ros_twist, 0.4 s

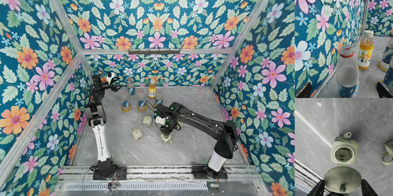R 211 -54 149, 0 -1 -100, 76 -65 0, 52. L 622 295 199, 43 -90 -8, -90 -43 0, 92. Camera -107 71 888, 63 0 -78, -1 -100 -1

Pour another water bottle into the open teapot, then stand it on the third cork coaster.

right_twist: {linear: {x: 0.000, y: -0.001, z: 0.000}, angular: {x: 0.00, y: 0.00, z: 0.00}}
right_gripper: {position: 0.041}
left_twist: {linear: {x: 0.001, y: 0.000, z: 0.003}, angular: {x: 0.00, y: 0.00, z: -0.01}}
left_gripper: {position: 0.092}
